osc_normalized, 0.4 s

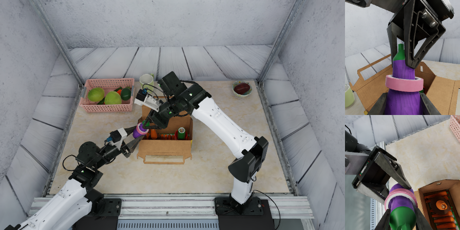R 239 70 321, -11 76 -64, 92 -16 -35, 30. L 222 106 283, 59 -80 7, -79 -59 -17, 41. Camera -140 -36 950, 55 1 -83, 0 -100 -2

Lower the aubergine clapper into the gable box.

[0.000, -0.003, 0.001, 0.009, -0.003, -0.003, 1.00, -0.003, 0.001, 0.004, 0.000, 0.000, 0.000, 1.00]
